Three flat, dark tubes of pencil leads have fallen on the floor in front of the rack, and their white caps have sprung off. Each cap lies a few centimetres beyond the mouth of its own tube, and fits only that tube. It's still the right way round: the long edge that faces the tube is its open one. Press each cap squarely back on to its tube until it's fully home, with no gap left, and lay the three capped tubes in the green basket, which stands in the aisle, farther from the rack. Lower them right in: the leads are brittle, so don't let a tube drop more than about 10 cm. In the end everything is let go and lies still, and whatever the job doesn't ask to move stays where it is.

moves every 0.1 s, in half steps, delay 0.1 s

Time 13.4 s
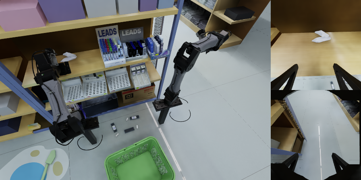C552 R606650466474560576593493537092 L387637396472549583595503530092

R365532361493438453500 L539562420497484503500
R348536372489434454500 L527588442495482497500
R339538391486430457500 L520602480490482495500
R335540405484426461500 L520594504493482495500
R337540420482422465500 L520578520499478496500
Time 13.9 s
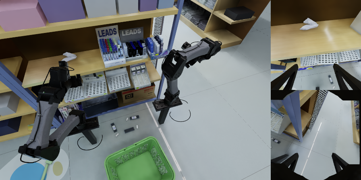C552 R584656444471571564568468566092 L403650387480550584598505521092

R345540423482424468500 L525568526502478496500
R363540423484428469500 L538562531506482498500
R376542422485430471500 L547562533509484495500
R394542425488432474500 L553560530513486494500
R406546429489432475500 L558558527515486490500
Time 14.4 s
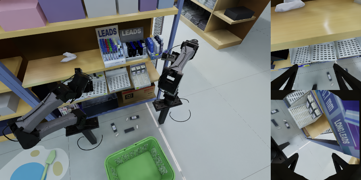C552 R555663433462582543514460590092 L415668391480556580598508519092

R418546434492434475500 L558560521512484487500
R425546441496434474500 L559562515511484485500
R428548448497438476500 L559566510505486482500
R431550457501440477500 L559570504501488480500
R432558459501442477500 L561572497493488477500
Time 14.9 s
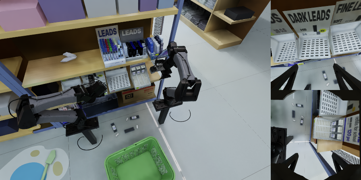C552 R535672420458589517458464583092 L428685393481560578598507519092

R432562461504444478500 L563576490486490478500
R431576454505444475500 L565584483476492476500
R430588450505446472500 L564592476469492477500
R435600440509448471500 L563596472462492475500
R436606436513450470500 L565598467458492476500
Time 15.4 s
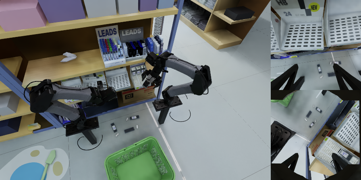C552 R519688406471596496416476549092 L440702391482572567597504522092

R444610430519452473500 L562596467452490476500
R447612427523454477500 L563594469449490475500
R456614422524458485500 L559590470449490475500
R460612418525458492500 L551590474449488475500
R470614414523460496500 L540590470448490477500
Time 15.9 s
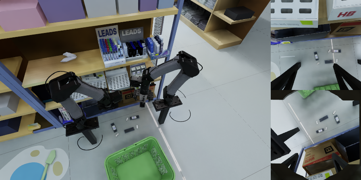C552 R511713387496600496400496506092 L448723384486590541597503526092

R480616411521460500500 L533590465446492478500
R492606422520466504500 L529578466449494478500
R499594429517470507500 L526568469455498479500
R501570449512480511500 L523548475464500481500
R501554462509486511500 L521536479470502484500
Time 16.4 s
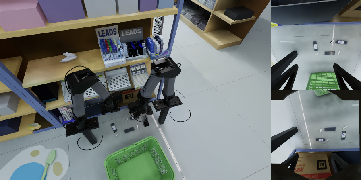C552 R513736368503600507404504473092 L450740379493599511594503533092

R498530483508494509500 L518520484481504487500
R496514495505500506500 L513510491488504492500
R497502505505504503500 L508504493490504495500
R502500509506504500500 L502502493492502499500
R508500512507504499500 L499502493493502501500
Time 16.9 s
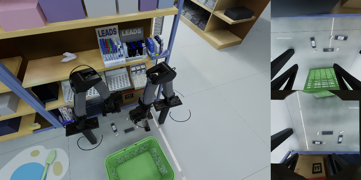C552 R512741364497600508406500467092 L452743377500600503595499532092

R509500511506504498500 L498502494493502501500
R511500512507504496500 L498502494493502501500
R511500512507504496500 L498502494493502501500
R511500512507504496500 L498502494493500501500
R511500512507502496500 L498502494493500501500
R511500512507502496500 L498502494494500502500
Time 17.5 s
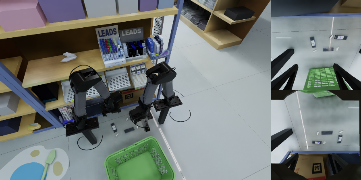C552 R512741364497600508405499468092 L453743377501600503595499532092

R511500512507502496500 L498502494494502502500
R511500512507502496500 L496502495494502502500
R511500512507502496500 L495502494494502502500
R512500511507502496500 L495502494495500504500
R511500509505502496500 L495502494495500504500
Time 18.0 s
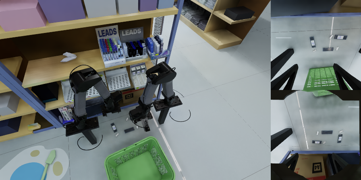C552 R511741364496600509405499468092 L453743377501600502595498532092

R512500508505502496500 L495502494495500504500
R514502507503500495500 L496502493494500502500
R514502507503500495500 L496502493494500502500
R514502507503500495500 L496502493494500502500
R514502507503500495500 L495502494495500504500
R514502507503500495500 L495502494495500504500
R514502507503500495500 L495502494
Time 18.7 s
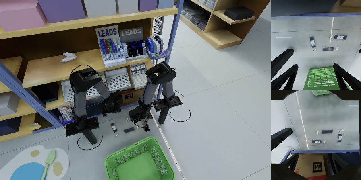C552 R511741364496599509405499469092 L453743377501600502595498532092

R514502507503500495500 L493502492495500504500
R514500507503500495500 L493502492
R511500506 L493502492
R510500505 L495502494
R508500503 L493502492
R507500505 L495500494
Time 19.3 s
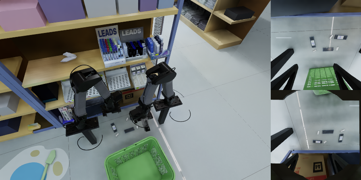C552 R512741365497599510405500469092 L453743377501600502595499532092

R507500505 L495500494
R490512501504496499472 L492514494494498502473
R470526497506492500472 L489528496494496502473
R433548490508484503486 L484552500494492502485
R388558476506476510500 L484568506496490498500
R353568466506470519500 L485582510497488497500
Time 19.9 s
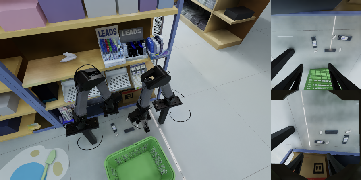C552 R511747365502599516406508466065 L450749377498600499594502534066

R342572468506466522500 L489586515498488494500
R342574471507464520500 L493588517499488493500
R346576476509464519500 L499588523502488490500
R347576477511462519500 L501588523502488490500
R351576479513462518500 L499588520502486490500
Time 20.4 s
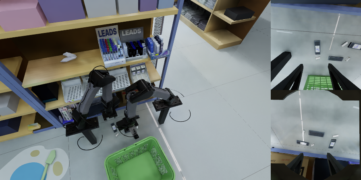C552 R486765359493598521413504450065 L445767378498600495590504543066

R366576484513462515500 L502582517501490492500
R382578489513464515500 L501578513502494493500
R412574497509474511500 L502564509
R433570503507482508500 L500556503
R450556504504490507500 L499542498
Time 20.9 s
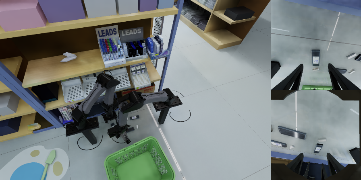C552 R467782355483595525424504435065 L445784380501600496588501548066

R457544503501494507500 L497534497
R466528503499496508500 L496522493
R467518502499496508500 L495516491
R470510502499496508500 L494510490
R467504502499498508500 L492506488
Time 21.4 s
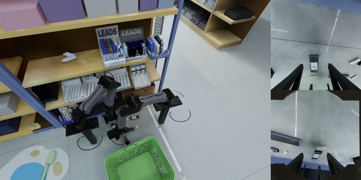C552 R465790356483595526426505433065 L446789382502600497588499548066

R470502502499498508500 L491504487
R470500502499498508500 L491504487
R473500502498498507500 L491504487
R474502504498498507500 L490504485
R474502504498498507500 L491504487
R474502504498498507500 L490504485
R473500502498498507500 L490504485
R473502502498498507500 L490504485
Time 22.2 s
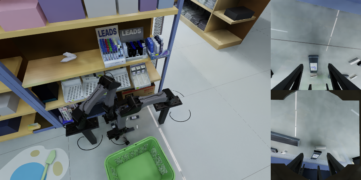C552 R464791355483595526426505433065 L446789382503600498588499548066

R476500503498498507500 L490504485
R480502502500498506500 L490504485
R483502502 L491504487
R484502500 L493502492
R484500500 L496500495
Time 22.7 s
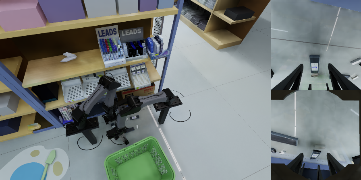C552 R463791356482595525426504433065 L445790381502600497588499548066

R483500502 L497500497
R483500502 L496500495
R483500502 L497500497
R484500500 L497500497
R483500502 L497500497
R484500500 L496500495
R486500502 L496500495
R487502501 L496500495
R487502501 L496500495
R487502501 L496500495
R489500502 L497500497
R489500502
R484512500 L499510496
R482520500 L499520493497500500500
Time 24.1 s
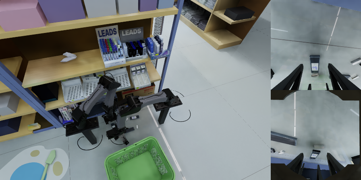C552 R462791355481595525426503433065 L445790381502600496588500548066

R482526500 L499524490494500500500
R486520502 L503520495
R487516501 L506514500
R486514502 L504514499497500497500
R486516502 L503516497
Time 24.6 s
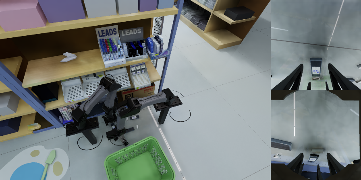C552 R461795355481595525426503433065 L445794380503600494588501548066

R489514502 L502512496
R490512504 L503510497
R491510502 L504508502
R491506502 L505506503
R495504504 L505502503
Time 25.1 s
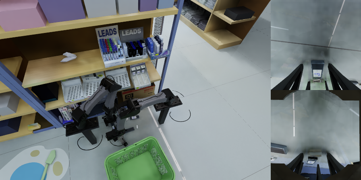C552 R459797354480595525426502433065 L444796378503600492588501548066

R498504507 L507500505
R500504506 L505500503
R500504506 L505500503
R500504506 L505500503
R500504506 L505500503
R500504506 L505500503
R500504506 L505500503
R500504506 L504500502
R501504504
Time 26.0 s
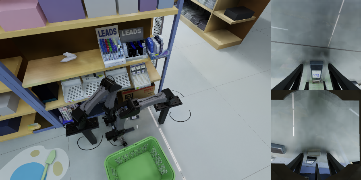C552 R459797355479595525426501433065 L445797379503600493588501548066

R503504503
R505504503
R505504503
R505504503
R505504503
R505504503
R505504503
R505504503
R505504503
R505504503
R507500499
R512498495500498500500
R513498494
R513498494
R514498495
R513498497
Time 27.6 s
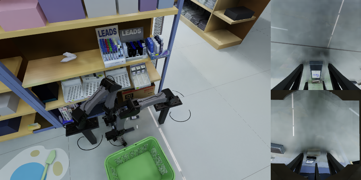C552 R458797355478594525426501433065 L445797379504600493588500548066

R513498497
R514498495
R514498495
R514496495
R513498497
R501476489497498500500
R487454482495498504500
R494458484497498503500
R499464487497498500500
R495470486
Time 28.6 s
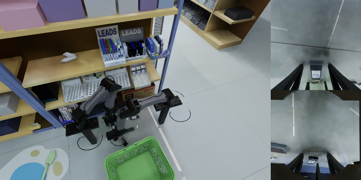C552 R460797355479594526426502432065 L445797379504600493588500548066

R495476486497498500500
R499480487
R499482487
R499486487
R499488487
R499492487
R499494487
R499496487
R498498486
R498498489
R499498487
R499498487
R499498487
R499498487
R499498487
R498498489
R498498491
R498498491
R498498491
R498498491
R499498493
R499498493
R499498493
R499498493
R499498493
R500498494
R500498494
R500498494
R500498494
R500498494
R500498494
R500498494
R500498494
R500498497
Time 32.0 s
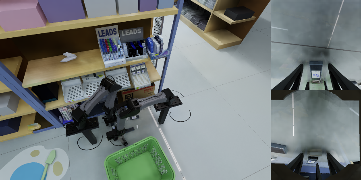C552 R460797355479594525426502432065 L445797379504600493588500548066

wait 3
R502498496502498499500
R503498492
R502498490
R503498495
R506498500
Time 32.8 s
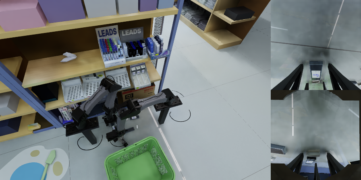C552 R459797353478594525427501431065 L445797379504600493588500548066

R505500506
R505500506
R505500506
R505500506
R505500506
R504500505
R503500503
hold
